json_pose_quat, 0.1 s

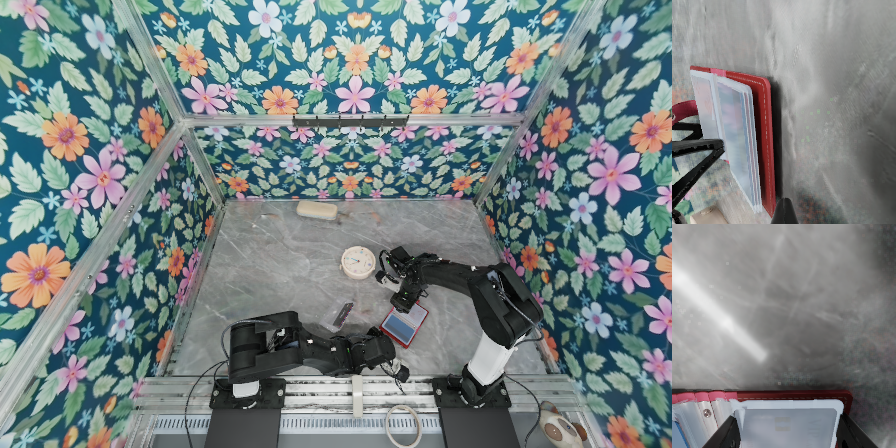R 257 -166 16, -1 -2 -100, 78 -63 0, 57. L 136 -81 26, 48 -54 -69, -53 45 -72, 0. Camera -110 62 911, 62 0 -78, 0 -100 0
{"right": {"position": [0.257, -0.166, 0.016], "rotation": [0.005, 0.903, 0.430, -0.008], "gripper": 0.057}, "left": {"position": [0.136, -0.081, 0.026], "rotation": [0.121, -0.371, 0.841, -0.373], "gripper": 0.000}}

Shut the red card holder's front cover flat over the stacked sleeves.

{"right": {"position": [0.255, -0.166, 0.014], "rotation": [0.006, 0.903, 0.429, -0.012], "gripper": 0.053}, "left": {"position": [0.141, -0.084, 0.014], "rotation": [0.120, -0.373, 0.840, -0.375]}}
